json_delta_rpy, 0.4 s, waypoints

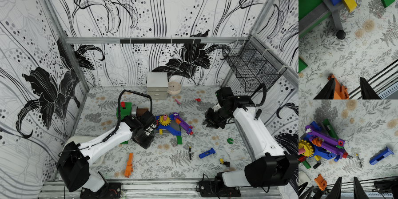R 266 -249 212, 16 26 -95, -51 -81 -30, 22. L 198 78 133, 8 -21 -97, -60 -79 12, 39. Camera -125 60 884, 64 -1 -77, -1 -100 0

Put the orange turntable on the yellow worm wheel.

{"right": {"position": {"x": -7.5, "y": -33.6, "z": 33.4}, "rotation": {"roll": -22.9, "pitch": -8.3, "yaw": 35.8}, "grip": 0.21}, "left": {"position": {"x": -31.5, "y": 79.4, "z": -46.3}, "rotation": {"roll": 11.4, "pitch": 4.5, "yaw": 24.6}, "grip": 0.40}}
